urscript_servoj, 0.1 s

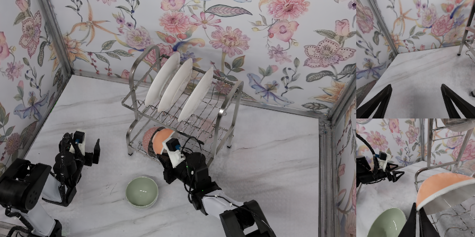R joints 38 94 43 36 -22 1, 327 26 171, 48 84 -24, 85 -52 -12, 5. L joints -2 91 11 71 -8 9, 363 323 112, 98 13 -16, 10 -98 -18, 94. Camera -251 -175 1204, 58 14 -80, 24 -97 0
servoj([0.6553, 1.6386, 0.7483, 0.6308, -0.3808, 0.0180]) # right
rq_move(242) # right
servoj([-0.0281, 1.5901, 0.1912, 1.2320, -0.1362, 0.1572]) # left
rq_move(0) # left

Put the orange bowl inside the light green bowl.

servoj([0.7420, 1.5310, 0.7461, 0.4460, -0.2918, -0.0835]) # right
rq_move(255) # right
